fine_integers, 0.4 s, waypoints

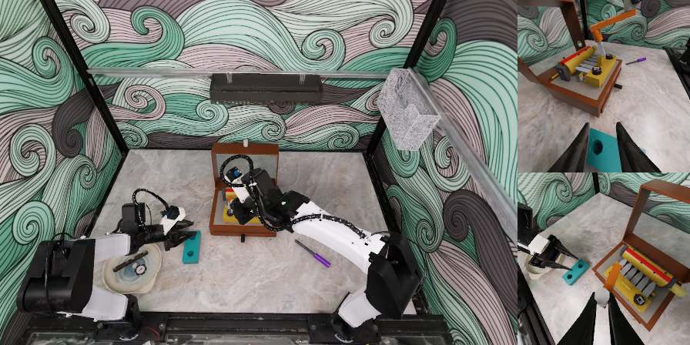R 288 15 223, 47 58 -66, 71 -70 -11, 15. L 273 166 102, 36 -86 -36, -92 -39 0, 37. Camera -172 -52 900, 66 0 -75, 0 -100 1
28841,1488,22315,-23728,-9220,-9979,1511,27295,16555,10236,18098,-12032,12410,3749

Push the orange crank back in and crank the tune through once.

30009,2417,25050,-22976,-8923,-10981,0,27258,16518,10273,18085,-12085,12437,3808
